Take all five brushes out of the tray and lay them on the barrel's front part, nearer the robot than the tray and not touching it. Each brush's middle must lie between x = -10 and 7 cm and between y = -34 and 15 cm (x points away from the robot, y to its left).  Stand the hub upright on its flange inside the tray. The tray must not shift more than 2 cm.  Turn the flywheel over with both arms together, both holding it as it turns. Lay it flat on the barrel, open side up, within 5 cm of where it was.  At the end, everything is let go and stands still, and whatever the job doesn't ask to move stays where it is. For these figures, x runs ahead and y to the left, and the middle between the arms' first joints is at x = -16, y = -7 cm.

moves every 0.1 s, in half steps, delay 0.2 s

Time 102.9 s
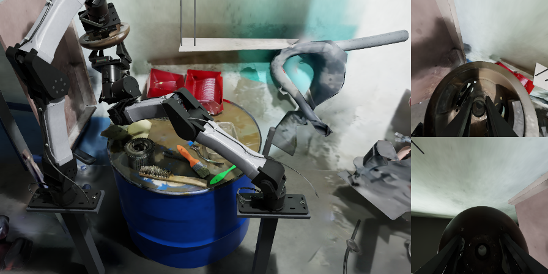C540 R422607496492435575403522508067 L418602494482574565590485542024

R535588474486504443500 L482480513512492508490
R556588482487508447500 L478480514512490508490
R568584492488510451500 L478480514511490506490
R577578498492514456500 L479482513511490506490
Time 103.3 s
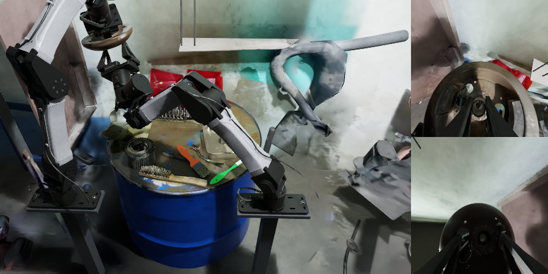C540 R427611490474445579410544501067 L420602493485574565591485539024

R583578509492516459500 L484494512511492503490
R584582513491520460500 L490508509510494502490
R583582512491520460500 L493524507506496500490
R553578511493518466500 L493514495
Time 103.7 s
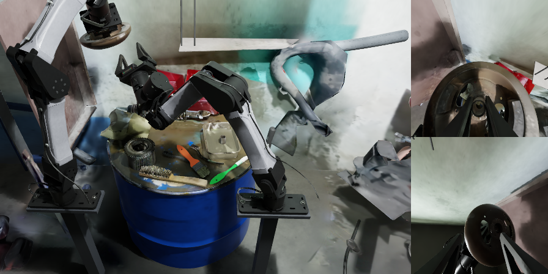C540 R440612487466451581417556499067 L419602495481572567590487541024

R556574514495518467500 L498516486509502498490
R562578515493520466500 L505524479513504496490
R580582514492522464500 L514542477514506498490
R563570516493522468500 L511526479513504499490
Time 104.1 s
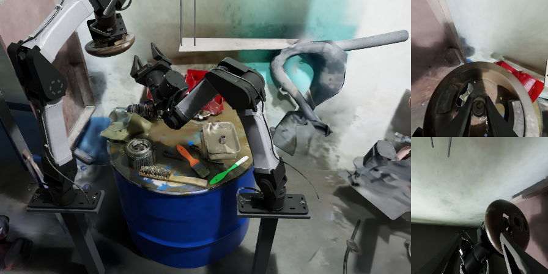C540 R451613486465454582420560500067 L420611498478573565590490542024

R562564515493522471500 L528522486513506496490
R564570515492524470500 L537516491517504495490
R578576516492526467500 L544524490519504497490
R563572519492524470500 L531514483513500496490
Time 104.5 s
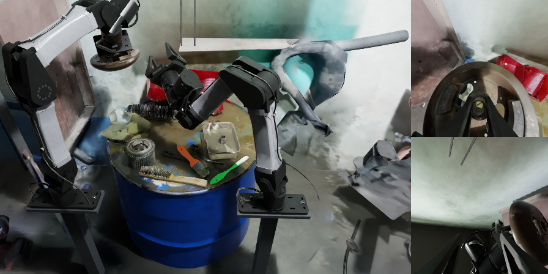C540 R463612486467455583422563502067 L423622496478573565592494538024

R563568519492524470500 L529516482513498496490
R566568516492526470500 L529518485513496496490
R581572516490528468500 L535534488513496499490
R563568519490526471500 L525526486508496500490
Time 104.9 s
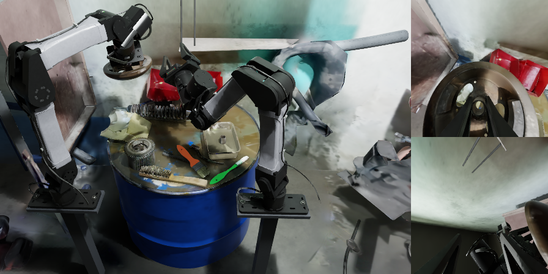C540 R474612486470456585423564506067 L432630495482571568594493533024

R563566519492526473500 L529532487507496502490
R566568519490528471500 L533540492507494505490
R582570520490532471500 L541558495507494507490
R564564518490528474500 L530556495502494509490
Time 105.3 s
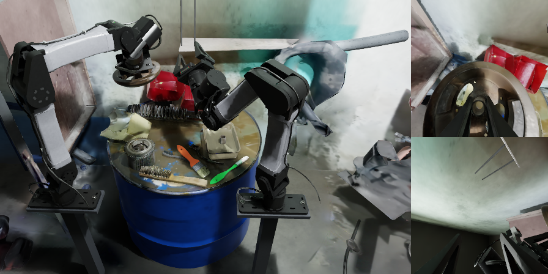C540 R484611486475455586424564511067 L439634494484570570595491530024

R564560518490530474500 L532564493500496508490
R567562518490530474500 L529560493502496509490
R582564520489534472500 L533564492504496510490
R564564520487532474500 L522550491504494510490
